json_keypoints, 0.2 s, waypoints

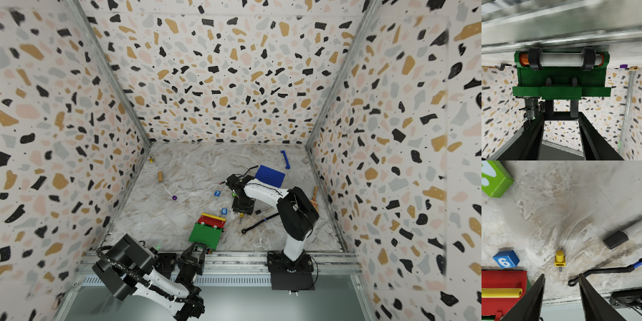R 212 -91 49, -8 2 -100, -22 -98 -1, 48. L 46 94 87, 92 -23 -31, 24 97 -2, 48. Camera -133 -52 872, 64 -3 -76, 0 -100 4
{"right": {"points": [221.4, -93.7, 168.3, 219.6, -57.5, 48.9, 204.8, -124.2, 48.4]}, "left": {"points": [-64.8, 121.9, 124.0, 54.0, 126.7, 86.6, 37.9, 61.1, 87.8]}}

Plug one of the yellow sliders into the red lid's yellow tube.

{"right": {"points": [222.8, -91.0, 144.6, 220.1, -55.1, 25.1, 205.4, -122.2, 25.0]}, "left": {"points": [-65.5, 121.7, 125.2, 47.8, 104.4, 87.9, 42.4, 82.5, 88.4]}}
